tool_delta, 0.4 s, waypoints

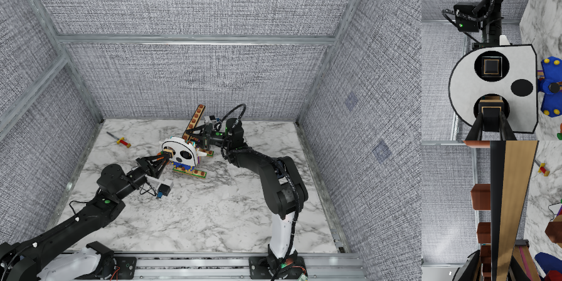R -81 620 547, -98 -1 19, -1 100 0, 27. L -159 616 427, 71 2 70, -2 100 -1, 19. Camera 869, 0 77 64, 100 -1 0

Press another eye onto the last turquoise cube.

R500500500500500500473 L499497502502501501481
